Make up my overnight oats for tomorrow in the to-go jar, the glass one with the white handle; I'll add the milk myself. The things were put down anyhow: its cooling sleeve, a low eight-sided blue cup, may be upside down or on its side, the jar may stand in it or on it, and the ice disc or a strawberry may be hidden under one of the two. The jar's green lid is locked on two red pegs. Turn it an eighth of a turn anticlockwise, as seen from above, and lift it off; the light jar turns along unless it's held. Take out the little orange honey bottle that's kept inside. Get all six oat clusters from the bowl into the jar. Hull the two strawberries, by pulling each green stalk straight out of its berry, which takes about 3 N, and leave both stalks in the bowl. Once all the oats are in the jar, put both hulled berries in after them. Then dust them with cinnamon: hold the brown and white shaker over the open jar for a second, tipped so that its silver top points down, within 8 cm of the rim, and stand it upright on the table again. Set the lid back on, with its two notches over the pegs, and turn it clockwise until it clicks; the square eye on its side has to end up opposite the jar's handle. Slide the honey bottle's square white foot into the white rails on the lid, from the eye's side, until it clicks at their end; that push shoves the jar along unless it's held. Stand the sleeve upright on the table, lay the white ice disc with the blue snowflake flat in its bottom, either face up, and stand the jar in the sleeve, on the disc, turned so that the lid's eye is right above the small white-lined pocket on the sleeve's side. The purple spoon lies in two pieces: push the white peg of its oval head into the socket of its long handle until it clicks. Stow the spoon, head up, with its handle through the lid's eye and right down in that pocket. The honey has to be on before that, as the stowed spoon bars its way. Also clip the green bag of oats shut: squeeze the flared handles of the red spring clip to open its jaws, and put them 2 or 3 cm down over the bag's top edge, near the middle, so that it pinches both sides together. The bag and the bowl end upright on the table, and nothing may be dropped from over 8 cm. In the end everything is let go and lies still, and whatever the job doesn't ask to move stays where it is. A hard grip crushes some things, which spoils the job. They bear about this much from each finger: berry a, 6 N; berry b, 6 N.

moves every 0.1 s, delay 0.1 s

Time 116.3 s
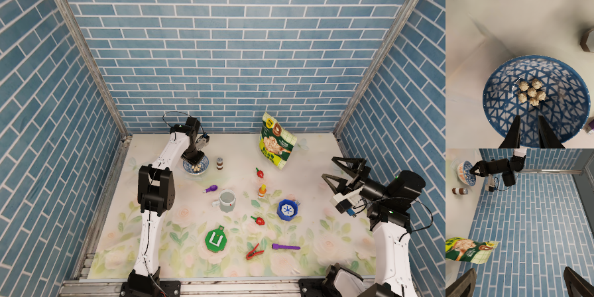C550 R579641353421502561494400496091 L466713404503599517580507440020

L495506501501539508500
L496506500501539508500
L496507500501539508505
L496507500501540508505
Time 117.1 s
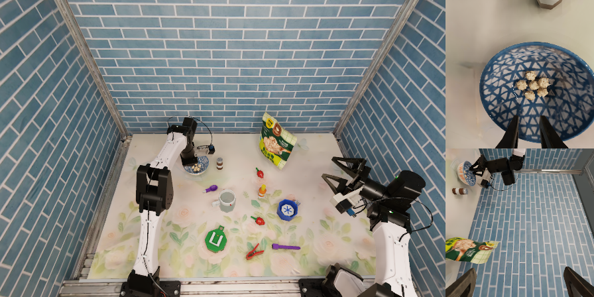C550 R579641353421502561494400496091 L463714405502598517521517404024

L497504500501529506500
L498505500500519504500
L499504499500511502500
L500502499500507501500
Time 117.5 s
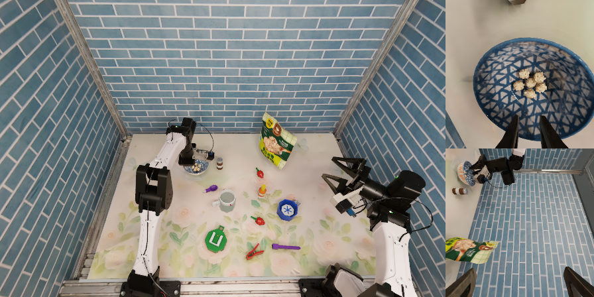C550 R579641353421502561494400496091 L462715405502598518495518402024

L500502499499504500500
L500502499499503500500
hold
hold
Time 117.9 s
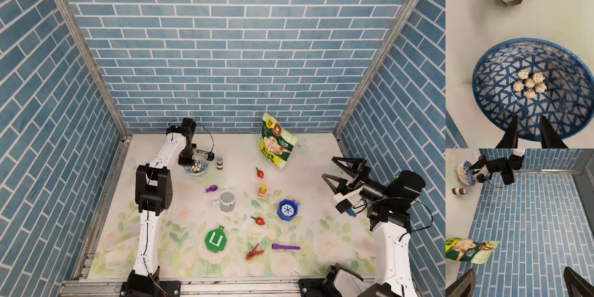C550 R579641353421502561494400496091 L462715405502598518492518402024

L501510501
L503520503
L504528504
L504536504
L504532503497502500500
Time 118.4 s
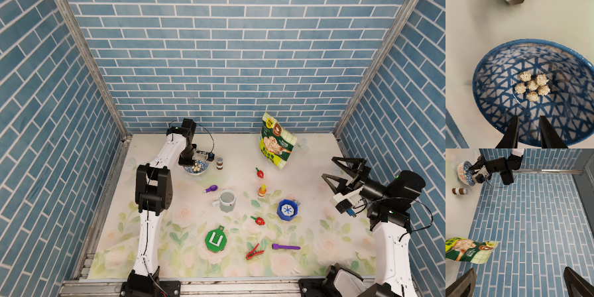C550 R579641353421502561494400496091 L462717407502598520492520402024

L503528502497502500500
L503526499496502500500
L503524498496502501500
L503524496495501501500
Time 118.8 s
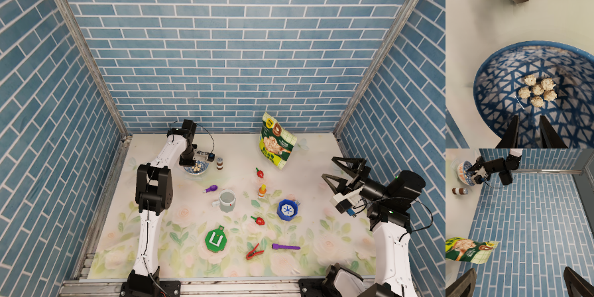C550 R579641353421502561494400496091 L462718408503597522492522403024

L502524496495501501500
L501524495494501501500
L501524495494501501500
L502524495494502501500
L502524495494502501500
L502524495494502501500
L502524495494501501500
L502524495494501501500
L501521496495501501500
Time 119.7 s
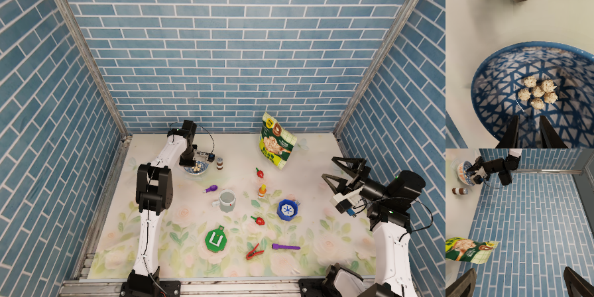C550 R579641353421502561494400496091 L462720408502598521492521403024

L501514497496501500500
L501512497497501500500
L502512497497501500500
L502512497497501500500
L502512497497501500500
L502511497497501500500
L502512497497501500500
L502512497497501500500
L502512497497501500500
L502512497497501500500
L502512497497501500500
L502515496
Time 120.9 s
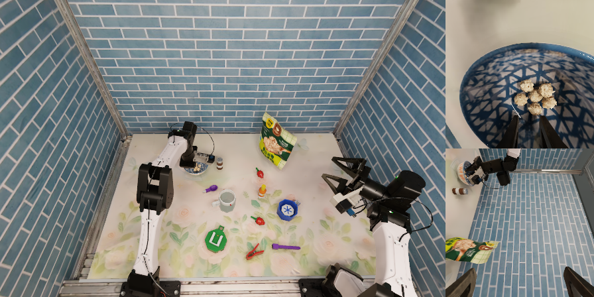C550 R579641353421502561494400496091 L462722408502598520491520402024

L502517496
L501515496
L501510497
L500510497
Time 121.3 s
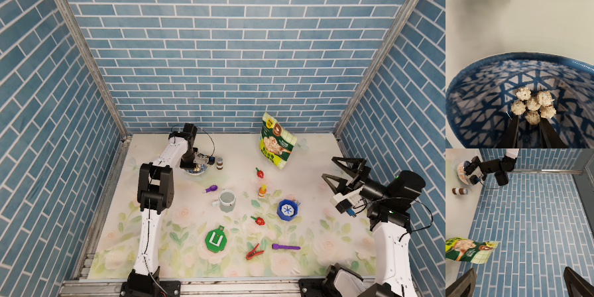C550 R579641353421502561494400496091 L463724407503598519491519402024

L500510497
L500510497
L499505497
L498501498
L498500498
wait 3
L500500500499500501495
L500500500499500501495
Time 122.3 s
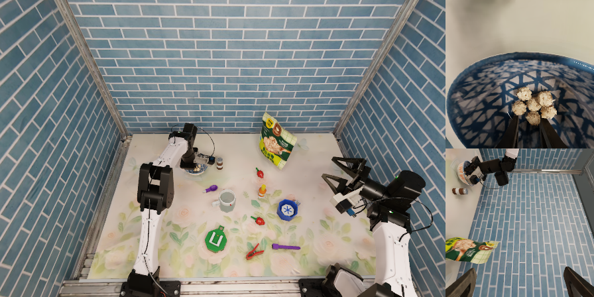C550 R579641353421502561494400496091 L463724408503598519491519402024

L499500500500500501495
L499500500500500501495
L499500500500500501495
L499500500500500501495
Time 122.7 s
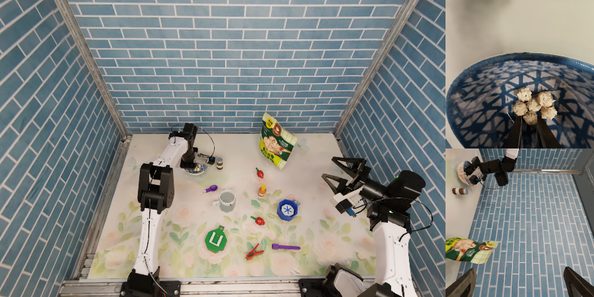C550 R579641353421502561494400496091 L463724408503598518491518402017

L499499500500500501495
L498499500500500501495
L499499500500500501495
L499499500500500501495
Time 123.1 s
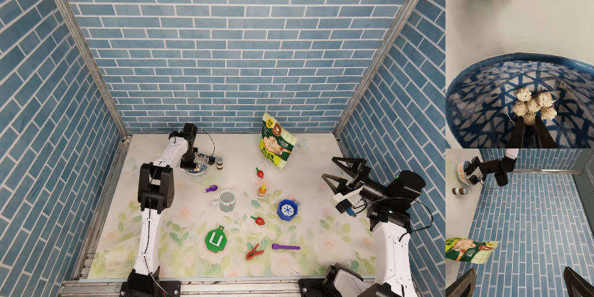C550 R579641353421502561494400496091 L463724408503598518491518402013

L499499500500500501495
L499499500500500501508
hold
hold
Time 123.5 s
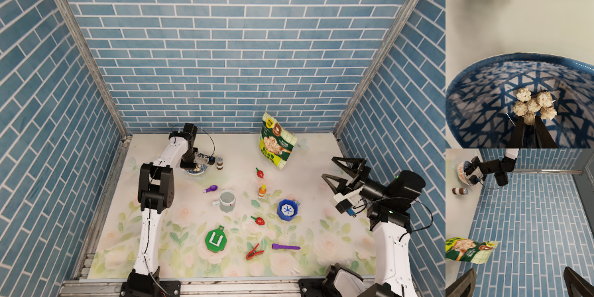C550 R579641353421502561494400496091 L463724407503598518491518402013

hold
hold
hold
hold
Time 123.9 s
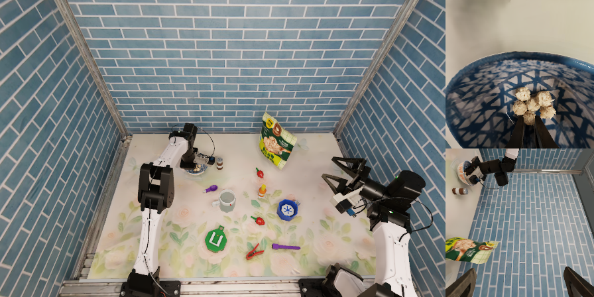C550 R579641353421502561494400496091 L463724407502598518491518402013

hold
hold
L499466494498500500500
L498433488496500500500
L507420480498500499500
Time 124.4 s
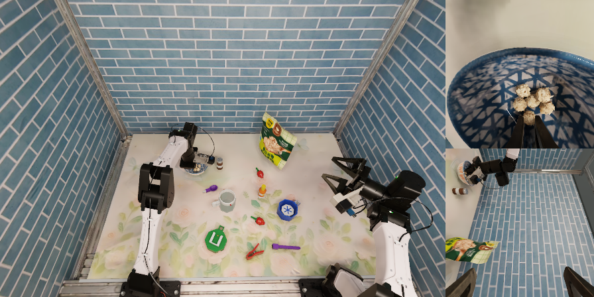C550 R579641353421502561494400496091 L462720408502598518491518402013

L516427468499500499500
L535454450494501499500
L552460447495501498500
L559465441497501497500
